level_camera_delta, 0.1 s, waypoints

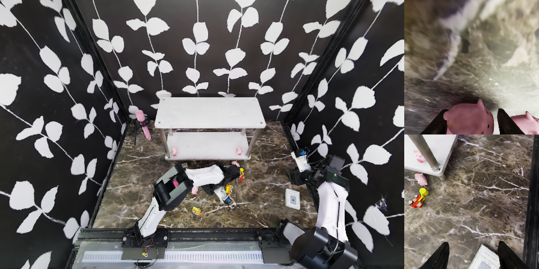R 432 726 362, -18 77 62, 96 1 27, 58. L 52 887 349, -22 96 20, -73 -2 -69, 56. Camera 906, 1 78 63, 100 -1 0

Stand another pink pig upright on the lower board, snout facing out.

R500500500500500500501 L503498501500501498496
